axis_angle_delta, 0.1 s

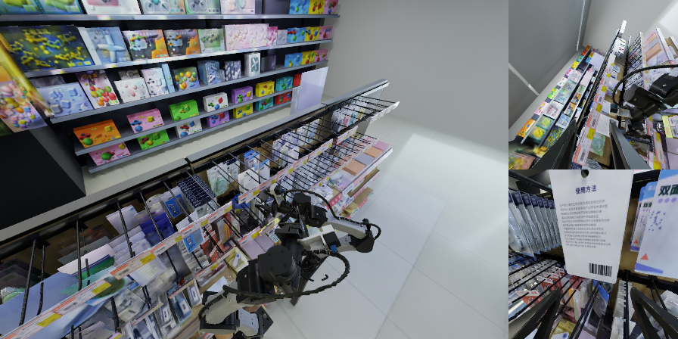R 274 -83 420, 93 37 1, 37 -93 0, 93. L 29 11 636, 51 -85 12, -34 -32 -88, 46. Camera -133 322 1082, 58 -51 -64, -66 -75 0

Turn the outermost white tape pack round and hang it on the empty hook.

right position: 2.1 1.2 1.7; rotation: 0.27 -0.84 0.47 3.1
left gripper: 4.5
